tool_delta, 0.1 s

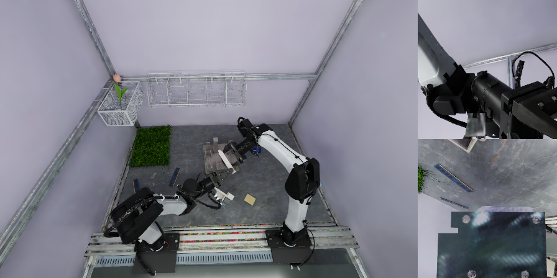R 87 693 431, -70 68 -21, 54 32 -78, 69. L 94 638 339, 87 -24 43, 6 92 40, 25. Camera 889, 0 77 63, 100 0 0

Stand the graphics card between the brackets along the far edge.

R500500500500500500458 L494497506501498500499
